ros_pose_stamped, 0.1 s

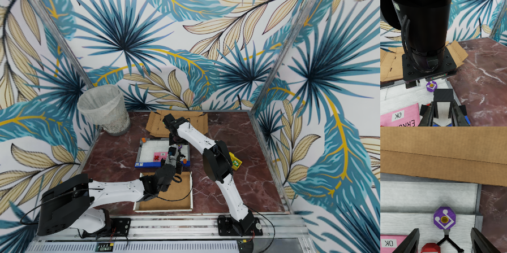R 417 -8 66, 25 2 -97, 4 -100 -1, 65. L 296 -10 150, 92 -29 -27, -30 -95 -1, 20. Camera -38 -64 798, 62 -1 -78, -1 -100 1
right_pose: {position: {x: 0.4169, y: -0.0082, z: 0.0655}, orientation: {x: -0.992, y: -0.021, z: -0.126, w: 0.006}}
right_gripper: {position: 0.0653}
left_pose: {position: {x: 0.2958, y: -0.0096, z: 0.1504}, orientation: {x: 0.787, y: -0.125, z: 0.598, w: 0.089}}
left_gripper: {position: 0.0197}

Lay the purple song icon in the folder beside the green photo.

right_pose: {position: {x: 0.4182, y: -0.0090, z: 0.0631}, orientation: {x: -0.992, y: -0.018, z: -0.127, w: 0.002}}
right_gripper: {position: 0.0660}
left_pose: {position: {x: 0.2958, y: -0.0096, z: 0.1505}, orientation: {x: 0.787, y: -0.125, z: 0.598, w: 0.089}}
left_gripper: {position: 0.0144}
